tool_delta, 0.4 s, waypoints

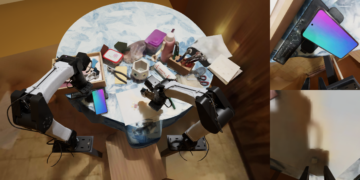R 132 822 331, -2 100 0, 64 1 77, 25. L -265 730 379, -2 100 -4, 80 -1 -60, 15. Camera 857, 1 88 48, 100 -1 0

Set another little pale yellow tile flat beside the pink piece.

R495499504499497498499 L500500495500502499499
